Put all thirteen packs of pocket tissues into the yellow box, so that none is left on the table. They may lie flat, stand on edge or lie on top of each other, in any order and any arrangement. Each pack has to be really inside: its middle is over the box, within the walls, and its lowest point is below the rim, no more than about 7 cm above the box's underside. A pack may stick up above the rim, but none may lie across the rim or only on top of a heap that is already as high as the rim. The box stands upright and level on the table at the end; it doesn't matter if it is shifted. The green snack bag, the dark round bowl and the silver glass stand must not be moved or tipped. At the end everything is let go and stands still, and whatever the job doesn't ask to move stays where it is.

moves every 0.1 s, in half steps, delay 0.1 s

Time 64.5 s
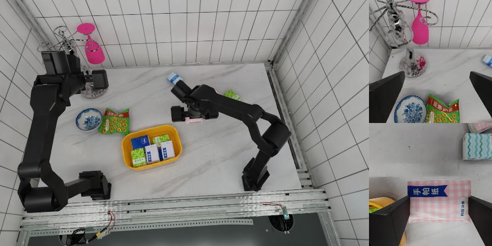C562 R500701356496596528599500511065 L408652375495562579600501506086

R379492440498488500500
R386502445500490500500
R396504449500492502500
R424504462500494502500
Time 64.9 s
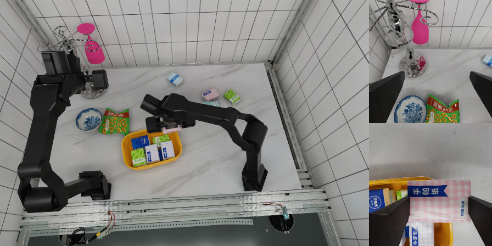C562 R477701345494596528598500519065 L408652375495562579600501506086

R443502471
R472500489
R490498498
hold
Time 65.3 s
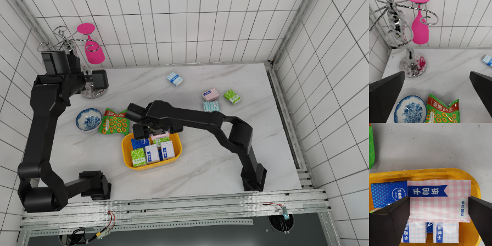C562 R470702342494596528598501520065 L408652375495562579600501506086

hold
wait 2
R500526500500494500500
R500552502500490500500
R500564500500490498500
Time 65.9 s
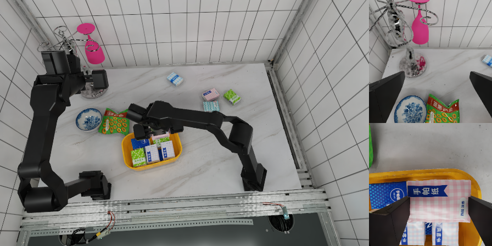C562 R470707342493596527597501524065 L408652375495562579600501506086

R500560500500492500500
R498546500
R500536502
R498516500500500500517
